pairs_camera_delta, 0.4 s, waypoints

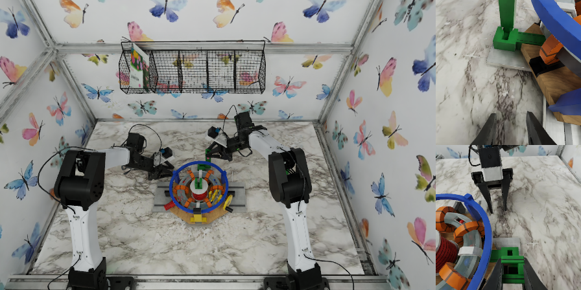R -35 31 966, -88 30 38, 2 -77 64, 22. L -196 108 1008, 77 29 57, 17 76 -62, 35. Camera 883, 0 -63 -78

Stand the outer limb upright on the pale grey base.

R: position x=-13 y=+1 z=-2 rotation rx=+0.7 ry=-0.3 rz=-0.7 grip=-22 | L: grip=+1
